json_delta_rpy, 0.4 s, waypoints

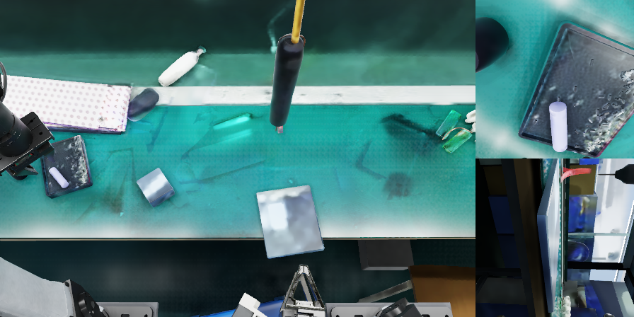R 85 -104 10, 99 -8 -8, 7 -1 100, 58. L 272 360 74, -3 -1 -100, 66 -75 -1, 33. Camera 3 -2 720, 40 1 -92, 0 -100 -1

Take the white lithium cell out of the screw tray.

{"right": {"position": {"x": -0.7, "y": -0.2, "z": 0.3}, "rotation": {"roll": -0.8, "pitch": -0.1, "yaw": 0.0}, "grip": 0.61}, "left": {"position": {"x": -3.7, "y": -8.2, "z": 8.7}, "rotation": {"roll": 0.0, "pitch": -0.6, "yaw": 1.5}}}
